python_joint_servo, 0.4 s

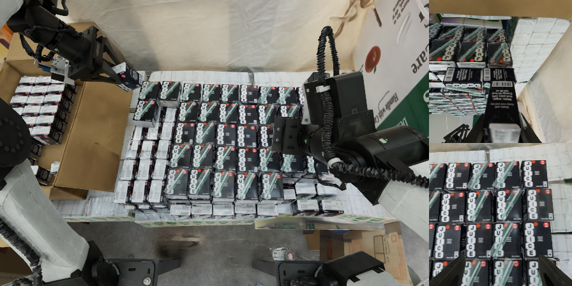R joints 17 65 42 -32 10 18, 288 -169 195, 58 0 -81, -5 -100 -4, 82. L joints 11 120 113 -80 29 -83, 421 231 226, 13 -47 -87, 99 10 9, 33. Camera 53 1 631, 43 1 -90, 1 -100 -1
right.servo_j([0.299, 1.134, 0.732, -0.566, 0.171, 0.313])
right.gripper.move(0.082)
left.servo_j([0.200, 2.101, 1.964, -1.396, 0.508, -1.455])
left.gripper.move(0.033)

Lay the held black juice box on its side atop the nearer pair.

right.servo_j([0.419, 1.084, 0.662, -0.318, 0.270, 0.158])
left.servo_j([0.122, 1.972, 1.856, -1.392, 0.616, -1.613])
left.gripper.move(0.028)
